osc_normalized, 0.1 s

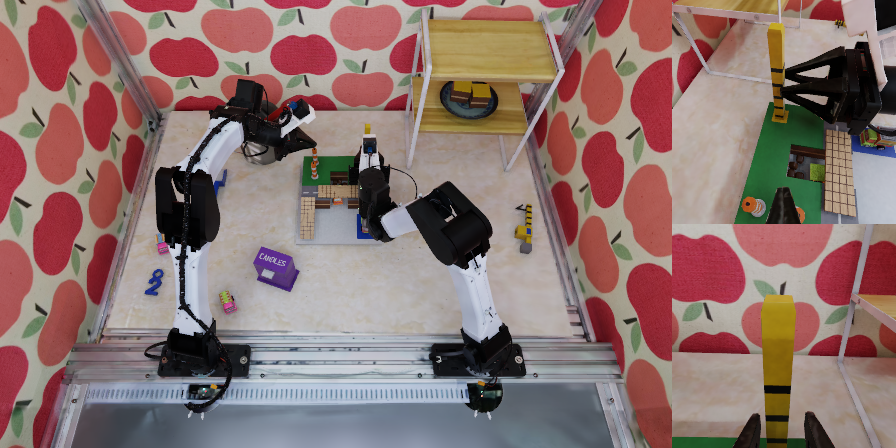R 504 -73 133, 100 0 -6, 0 -100 3, 29. L 492 71 174, 14 -85 -50, -99 -16 0, 0. Camera -177 -2 968, 48 1 -87, 0 -100 -1

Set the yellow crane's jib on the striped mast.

[-0.052, -0.051, 0.011, 0.007, 0.051, 0.012, 0.36, 0.000, 0.000, 0.000, 0.000, 0.000, 0.000, 1.00]
